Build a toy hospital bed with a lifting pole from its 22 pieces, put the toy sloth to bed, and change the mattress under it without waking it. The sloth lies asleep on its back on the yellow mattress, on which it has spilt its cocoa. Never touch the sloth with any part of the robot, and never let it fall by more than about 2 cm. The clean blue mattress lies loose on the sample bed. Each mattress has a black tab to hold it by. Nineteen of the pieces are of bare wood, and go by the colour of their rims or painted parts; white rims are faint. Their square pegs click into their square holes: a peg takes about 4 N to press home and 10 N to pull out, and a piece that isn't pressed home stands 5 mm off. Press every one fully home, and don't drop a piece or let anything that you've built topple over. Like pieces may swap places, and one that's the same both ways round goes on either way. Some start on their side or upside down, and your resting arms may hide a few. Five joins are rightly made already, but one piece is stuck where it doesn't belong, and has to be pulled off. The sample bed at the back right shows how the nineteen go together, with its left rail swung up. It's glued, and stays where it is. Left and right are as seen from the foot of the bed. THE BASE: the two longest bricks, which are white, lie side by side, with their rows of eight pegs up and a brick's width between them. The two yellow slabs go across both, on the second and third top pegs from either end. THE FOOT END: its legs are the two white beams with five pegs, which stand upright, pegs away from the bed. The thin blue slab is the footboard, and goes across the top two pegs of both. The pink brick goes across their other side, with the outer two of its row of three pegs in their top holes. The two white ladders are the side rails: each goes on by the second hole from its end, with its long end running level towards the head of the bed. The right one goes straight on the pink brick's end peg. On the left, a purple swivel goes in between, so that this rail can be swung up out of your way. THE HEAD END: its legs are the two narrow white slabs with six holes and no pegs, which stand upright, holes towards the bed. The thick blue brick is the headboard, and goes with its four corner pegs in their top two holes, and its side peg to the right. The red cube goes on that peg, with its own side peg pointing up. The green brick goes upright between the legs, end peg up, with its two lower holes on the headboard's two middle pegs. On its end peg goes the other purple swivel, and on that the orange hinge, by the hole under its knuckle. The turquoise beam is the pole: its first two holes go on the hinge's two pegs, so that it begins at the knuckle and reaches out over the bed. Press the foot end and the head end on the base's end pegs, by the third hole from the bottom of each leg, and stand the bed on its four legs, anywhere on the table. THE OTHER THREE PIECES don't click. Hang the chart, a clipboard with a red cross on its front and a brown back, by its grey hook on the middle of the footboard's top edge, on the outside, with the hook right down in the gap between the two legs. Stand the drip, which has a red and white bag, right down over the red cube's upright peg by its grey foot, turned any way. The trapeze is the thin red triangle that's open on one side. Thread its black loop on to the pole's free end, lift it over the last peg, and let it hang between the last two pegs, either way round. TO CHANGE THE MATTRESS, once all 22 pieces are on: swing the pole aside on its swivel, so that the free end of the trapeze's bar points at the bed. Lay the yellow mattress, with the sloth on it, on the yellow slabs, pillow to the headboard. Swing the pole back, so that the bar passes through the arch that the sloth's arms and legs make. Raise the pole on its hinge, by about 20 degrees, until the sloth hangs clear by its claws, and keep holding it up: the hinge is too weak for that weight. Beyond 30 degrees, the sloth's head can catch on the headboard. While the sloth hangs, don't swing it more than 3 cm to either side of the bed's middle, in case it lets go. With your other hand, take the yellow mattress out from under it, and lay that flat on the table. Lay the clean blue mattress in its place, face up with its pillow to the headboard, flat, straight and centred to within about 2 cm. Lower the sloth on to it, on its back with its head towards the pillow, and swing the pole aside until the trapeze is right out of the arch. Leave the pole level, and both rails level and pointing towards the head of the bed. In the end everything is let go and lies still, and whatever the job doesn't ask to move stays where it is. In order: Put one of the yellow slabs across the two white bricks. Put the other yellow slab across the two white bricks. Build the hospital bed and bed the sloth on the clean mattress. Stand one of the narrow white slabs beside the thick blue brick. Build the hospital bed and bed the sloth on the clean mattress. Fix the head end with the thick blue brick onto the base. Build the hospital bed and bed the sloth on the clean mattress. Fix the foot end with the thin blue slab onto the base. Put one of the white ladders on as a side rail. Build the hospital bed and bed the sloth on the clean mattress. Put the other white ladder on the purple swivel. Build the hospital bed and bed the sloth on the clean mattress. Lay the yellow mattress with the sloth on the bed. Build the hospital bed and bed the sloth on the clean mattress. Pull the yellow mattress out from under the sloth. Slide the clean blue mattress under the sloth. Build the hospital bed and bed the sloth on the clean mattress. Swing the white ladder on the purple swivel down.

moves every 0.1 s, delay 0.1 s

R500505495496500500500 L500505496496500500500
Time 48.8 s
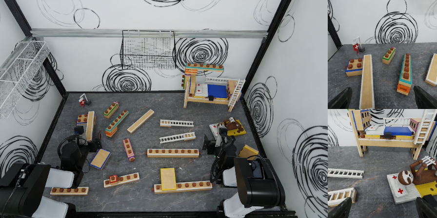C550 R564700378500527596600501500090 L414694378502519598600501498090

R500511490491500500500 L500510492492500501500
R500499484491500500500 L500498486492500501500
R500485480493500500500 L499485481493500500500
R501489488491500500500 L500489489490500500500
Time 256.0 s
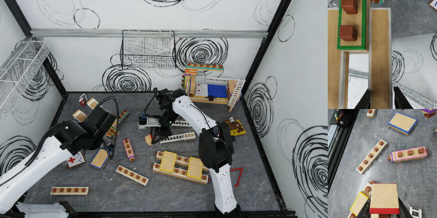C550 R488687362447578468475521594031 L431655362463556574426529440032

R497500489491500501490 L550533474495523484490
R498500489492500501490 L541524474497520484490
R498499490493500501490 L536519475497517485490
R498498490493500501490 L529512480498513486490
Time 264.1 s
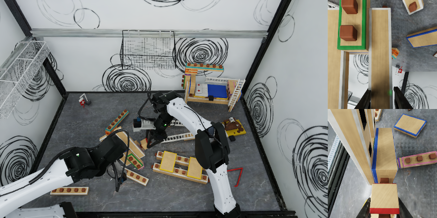C550 R483688358448577462475529592031 L451675347500571570413535464032

R497502499501498498490
R497501498
R497501496499499498490
R496501498499499500490
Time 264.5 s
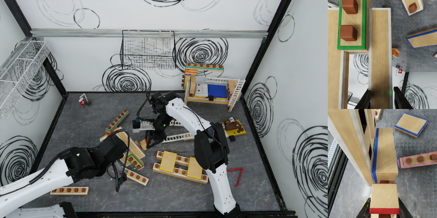C550 R483688357450578462474528592031 L452676346501571570413535465032

R494500499499500501490 L499499501
R494501501501500501490
R494502503
R496502502
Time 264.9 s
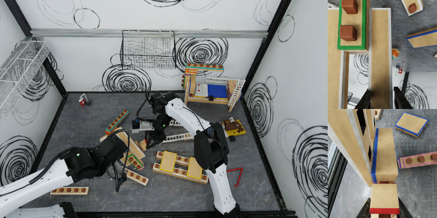C550 R482689357450578462475529592031 L451676346500571570413535465032

R498502501501499500490
R499502499499499500490
R499501498
R497501499
R496501500499499502490
R496501501500499502490
R496502503501499501490
R497502501
R497501500500499500490
R497501500
R497501500
R498500500
R498500500
R500500500
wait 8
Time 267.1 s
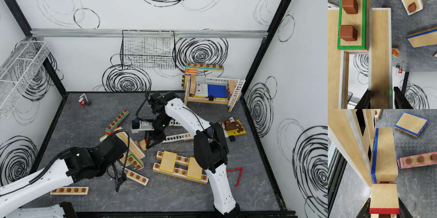C550 R482689357450578462474528592031 L451676346500571570413535465032

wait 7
R497500498499500501490 L506494503502500496490
R494500497499500502490 L511489505503500493490
R491500495499500503490 L516485507505500489490
R489501493498499504490 L520480509506500486490
R486501492498499505490 L525475511508500482490
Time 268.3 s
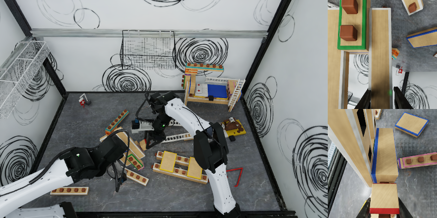C550 R482689357450578462474528592031 L451676347501571570413535465032

R484501490497499506490 L529470512509501479490
R482501488496498507490 L534465514510501476490
R480501487496498508490 L539460516512501472490
R481501488497498508490 L538460517512500472490
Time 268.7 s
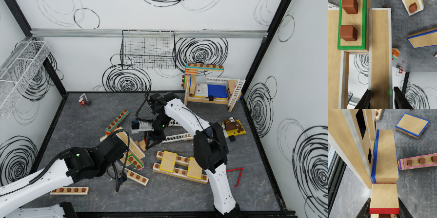C550 R482689357449577462474529592031 L452676347501571570413536465032

R482500488497498507490 L537460516512500473490
R486499490498498505490 L530468514510500478490
R490499492499499504490 L524474511508500483490
R492499493499499503490 L519479509507500486490
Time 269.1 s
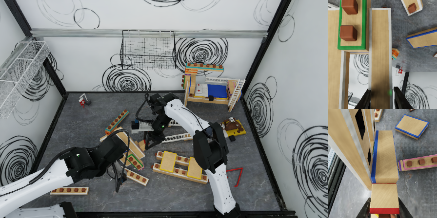C550 R481690357448576461474529592031 L451676346501571570413535465032

R492499493499499503490 L519479509507500486490
R494498494 L515484508505500489490
R496498495499500502490 L512487506504500491490
R497499496 L510489505504500493490
R497499497500500501490 L508491504503500494490
R498499498 L506493504502500496490
R499499499 L504495503502500497490
R500499499501501500490 L502497502501499499490
R501499500 L500499501501500500490
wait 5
R501498499 L501498501
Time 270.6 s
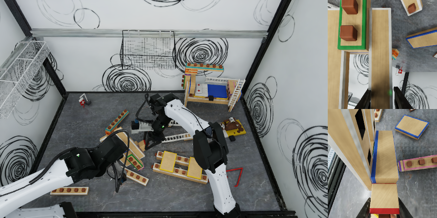C550 R481690357448576461474529592031 L451676346500571570413535465032

R501497500 L501498501
R501497500 L501497501
R501497500 L500498501
R501497500 L500498502
